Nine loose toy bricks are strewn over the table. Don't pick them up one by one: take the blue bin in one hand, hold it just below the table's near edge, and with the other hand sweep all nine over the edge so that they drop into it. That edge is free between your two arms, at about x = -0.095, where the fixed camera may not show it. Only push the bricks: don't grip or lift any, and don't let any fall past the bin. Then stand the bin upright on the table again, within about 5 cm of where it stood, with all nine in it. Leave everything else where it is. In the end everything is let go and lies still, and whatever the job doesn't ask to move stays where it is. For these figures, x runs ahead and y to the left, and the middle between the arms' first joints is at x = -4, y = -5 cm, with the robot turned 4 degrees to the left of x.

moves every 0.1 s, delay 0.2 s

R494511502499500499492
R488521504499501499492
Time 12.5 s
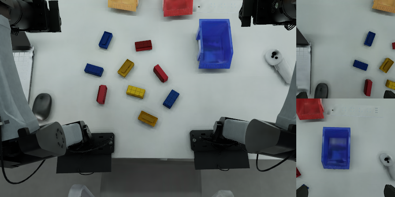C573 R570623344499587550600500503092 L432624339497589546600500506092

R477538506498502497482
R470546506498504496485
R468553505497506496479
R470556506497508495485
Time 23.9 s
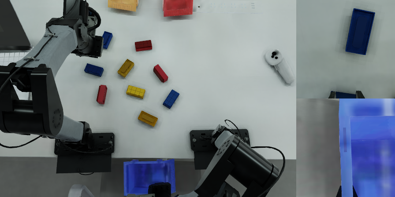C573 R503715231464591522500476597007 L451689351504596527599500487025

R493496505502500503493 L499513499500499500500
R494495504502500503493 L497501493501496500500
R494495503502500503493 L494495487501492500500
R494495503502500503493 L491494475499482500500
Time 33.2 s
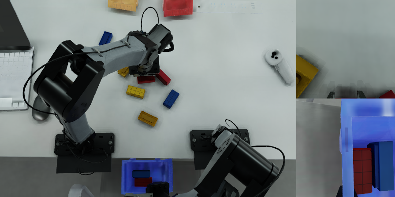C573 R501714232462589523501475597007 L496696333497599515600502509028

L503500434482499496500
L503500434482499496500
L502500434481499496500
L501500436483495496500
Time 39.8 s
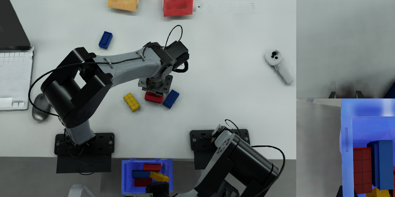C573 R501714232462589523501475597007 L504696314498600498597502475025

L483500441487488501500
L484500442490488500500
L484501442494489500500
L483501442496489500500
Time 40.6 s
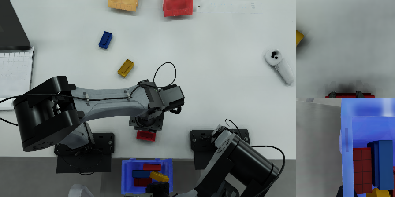C573 R501714232462589523501475597007 L498696279498599485599500484025

L481503450495492503500
L481503453494492504500
L482501456493493504500
L482498457491494504500
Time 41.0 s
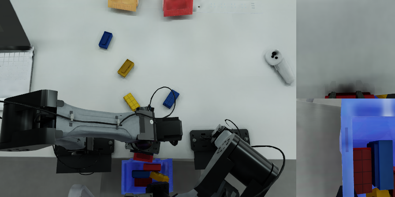C573 R501714232462589523501475597007 L496696263499599483599499485025

L487493472494496504500
L490488487496498504500
L493476509499497502500
L497464522500495500500
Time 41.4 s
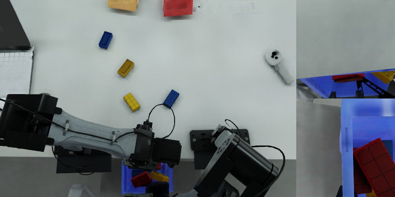C573 R501714232462589523501475597007 L494695253497598478599500485025

L495468544504489498500
L493479559508485498500
L485489573513482501500
L483492580515481502500
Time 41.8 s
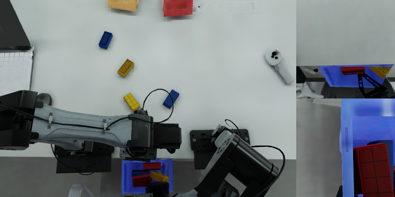C573 R501714232462589523501475597007 L491685265496598480600504500025

L481493584516482502500
L479493584517482504500
L477494584516483506504
L477496583516482507500
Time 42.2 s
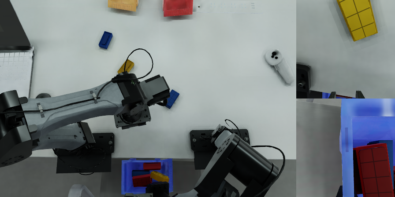C573 R501714232462589523501475597007 L486682293498600494596504529025

L477495583516482507500
L476495582515481508500
L476495580514480508500
L476495577513480507500
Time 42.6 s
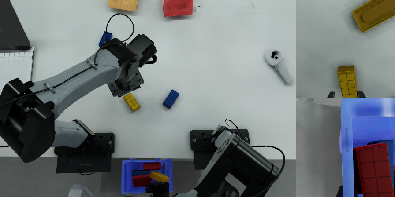C573 R501714232462589523501475597007 L480681318493600506587503549028

L479495560511483506500
L482496545509486506500
L488497523505491504500
L492498510503494503500
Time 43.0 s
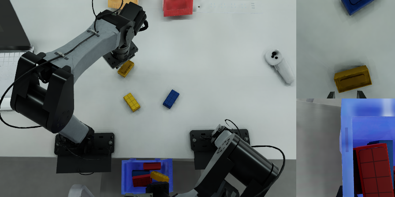C573 R501714232462589523501475597007 L473680343484597518575500567028

L494499502502496502500
L495499501501497501500
L496500500501497501500
L496500500501497501500
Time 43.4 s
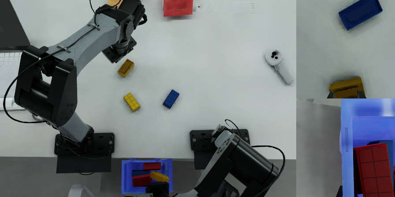C573 R501714232462589523501475597007 L472680346482597519573500569028

L496500500501497501500
L496500500
L496500500
L496500500
L496500500
L497500500
L498500499
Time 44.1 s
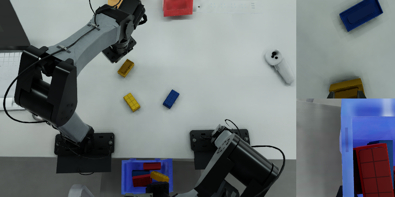C573 R501714232462589523501475597007 L472680346481596519572500570028

hold
hold
hold
hold
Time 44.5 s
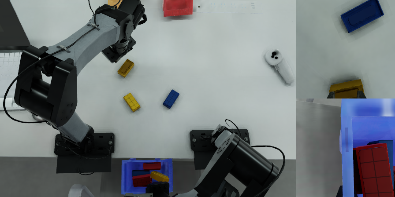C573 R501714232462589523501475597007 L471680346481596520571500570028

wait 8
L492523497497499501500
L486545495495498503500
L485554493494498503500
L489551492493499503500
L496531494497499501500
L500518494499498500500
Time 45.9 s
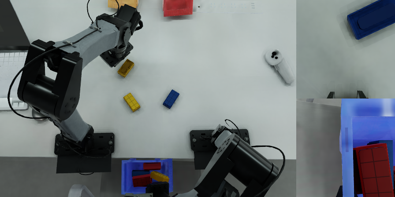C573 R501714232462589523501475597007 L468693347479596518568501573028

L506506491499504500500
L511500488498510500500
L520499487498522499500
L527498487499532497500
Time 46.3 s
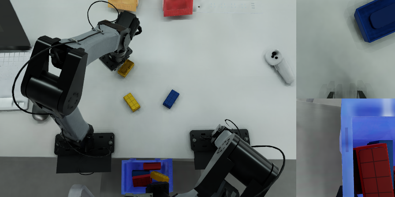C573 R501714232462589523501475597007 L468696346479596518568501574028

L531499482497541496500
L531500474494545497500
L529501463490546497500
L527501456487545497500
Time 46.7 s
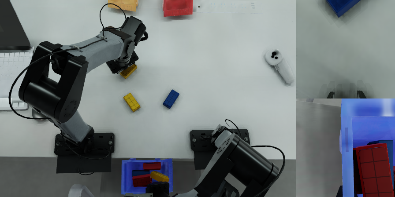C573 R500714232462589523501475597007 L475696343486597522585501552028

L523501448485540496500
L520501443483536496500
L514501440482521495500
L510500440482509495500
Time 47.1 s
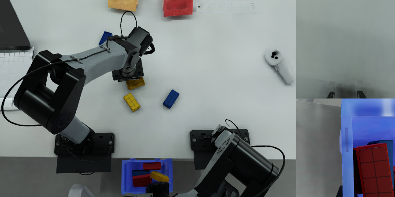C573 R500714232462589523501475597007 L482696328495599511599504510028

L504500439482496496500
L501499439482487496500
L501500440484479496500
L502501441485473495500
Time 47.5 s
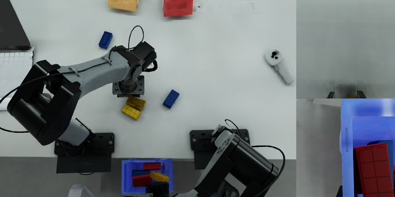C573 R500714232462589523501475597007 L483696310496600493600504505028

L507501443490475495500
L510501443493478496500
L515500445496484497500
L516500446496488499500
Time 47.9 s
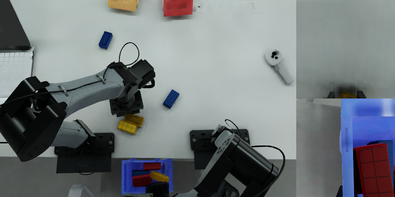C573 R500714232462589523501475597007 L484696292502599485597502524028

L518499446496494499500
L520499446497499500500
L518498446496505500500
L517498447495509501500
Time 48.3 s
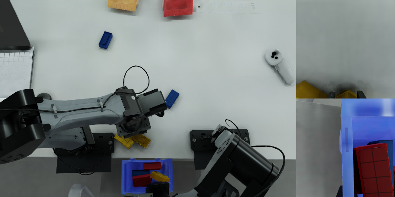C573 R500714232462589523501475597007 L491696276504599486597500525028

L514497449493509500500
L512496449491508499500
L507492454490509499500
L505489458490510499500
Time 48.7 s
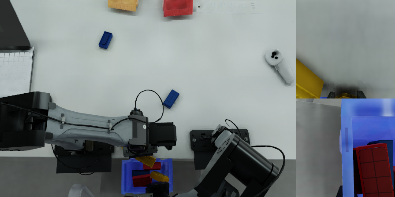C573 R500714232462589523501475597007 L495697261502599483599500512028

L505480478493507499500
L503473496496503501500
L500468519499498500500
L499466534500495498500
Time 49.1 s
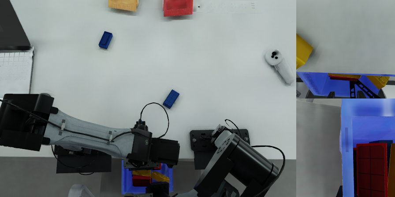C573 R500714232462589523501475597007 L495694254499598479600502505028

R502501500498500495493 L492474552503493497500
R502502500497501491493 L487483564506493497500
R503502499495501488493 L482490574509493499500
R504503498494500486493 L479492577510495500500
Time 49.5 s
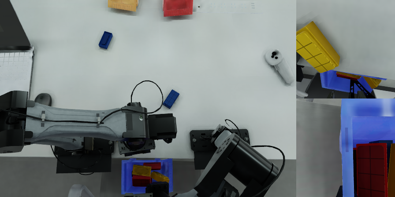C573 R500714232465591523501476597007 L489685270498598481597506523028

R506504497494499485493 L477492580511496501500
R507505497494498484493 L476492581511497502500
R508506497494498484493 L474493581511497504500
R508507497494498484493 L474494582511496505500
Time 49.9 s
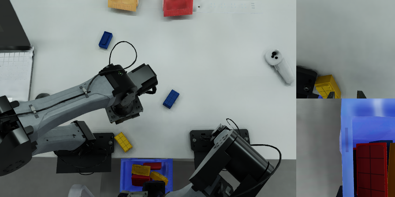C573 R500713232477595519501481598007 L479683297498600491591505542028

R508508497496498488493 L475493584511496505500
R508510497497497491493 L474493584510494506500
R508510498499497493493 L473494583510493506500
R507510498499498494493 L473494583510492505500
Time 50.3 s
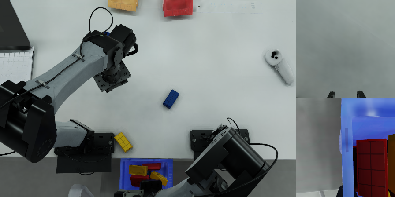C573 R500712232485598515500485599007 L470682320494600499584505554028

R506510499500499495493 L473494583510491505500
R506510499500499495493 L473494584510490506500
R506510499500499495493 L474495582510490506500
R506509499500499495493 L474496580509489505500
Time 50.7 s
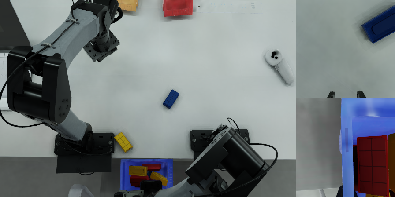C573 R500712231486598514498486599007 L458680351487599510574503568028

R506509499500499495493 L479497563507491504500
R506509499500499495493 L484498548506493503500
R506509499500499496493 L493499526503496502500
R506509500500499496493 L498500514
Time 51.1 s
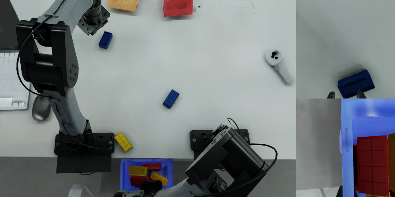C573 R500713231487598514498485599007 L449680373481597517565500576028

R506509500500499496493 L501501507
R506509500500499496493 L501501505
R506509500500499496493 L501502504
R506509500500499496493 L501502504
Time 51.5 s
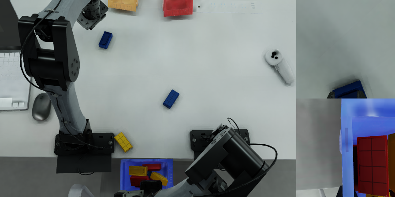C573 R500713231487598514498486599007 L448679376479596518564500577028

R506509500500499496493 L502502504
R506509500500499496493 L501502504
R506509500500499495493 L501502504
R506509500500499496493 L502502504
R506509499500499496493 L502502504
R506509500500499496493 L501502504
R506509500500499496493 L501502504
R506509500500499496493 L501502504
R506509500500499496493 L502502504
R506509500500499496493 L502502504
R506509500500499496493 L501502503
R506509500500499496493 L501501503
R506509500500499496493 L501501503
R506509500500499496493 L501501503
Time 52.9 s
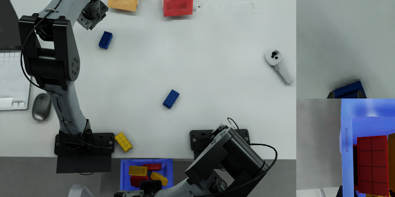C573 R500713231487598514498486599007 L448679376479596517564500577028

R506509500500499496493 L501501503
R506509500500499496493 L501501503
R506509500500499496493 L501501502
R506509500500499496493
R506509499500499496493
R506509500500499496493
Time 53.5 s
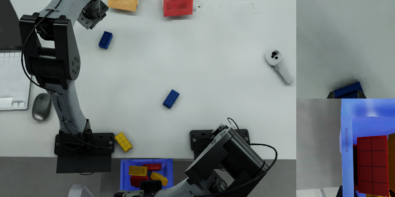C573 R500713231487598514498486599007 L448680376479596517564500577028

R506509500500499496493
R505512498500499496493 L496523499498499500500
R504514497500499496493 L491546499497498501500
R504514497500499496493 L489555496496497501500
R504513497500499496493 L490555489493498501500
R504512497499500496493 L496531491497498500500
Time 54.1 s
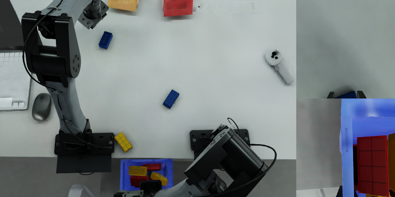C573 R500713231487598515498485599007 L446689379479596518563499578028

R504511497499500496493 L500512493501498500500
R505511497499500496493 L506497491502500500500
R504511497499500496493 L511489488503503500500
R505511497499500496493 L521488482503509500500
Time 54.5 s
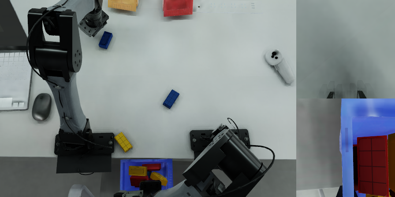C573 R500713231487598515497485599007 L446696379479596517561500579028

R504511497499500496493 L532489478504516500500
R504510497499500497493 L539491470503518500500
R504510497499500497493 L541494462501519500500
R505510497499500496493 L540496457501516499500
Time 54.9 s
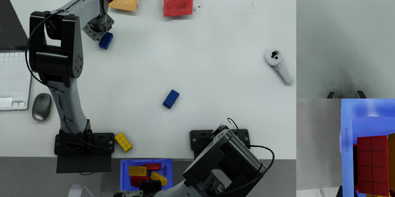C573 R500714231487598515497485599007 L454695373480596521570498572028

R505510497499500496493 L538495455502514499500
R504510497499500497493 L535496451501512498500
R504510497499500497493 L533497449501510497500
R504510497499500496493 L530498445499510497500
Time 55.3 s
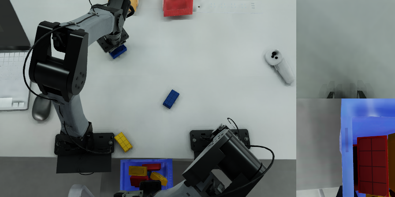C573 R500714231487598515497485599007 L468696360484596523581499559028

R505510497499500496493 L529499442496511496500
R504510497499500497493 L526500441492511495500
R504510497499500497493 L524500439489511494500
R504510497499500496493 L522501439487510492500
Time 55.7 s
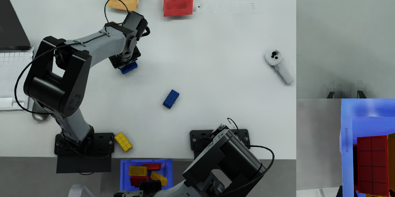C573 R500714231487598515497485599007 L478696344488597522588500547028

R505510497499500496493 L522500439486509491500
R504510497499500497493 L521500438485508491500
R504510497499500497493 L520500437484508492500
R504510497499500497493 L518500436483506492500
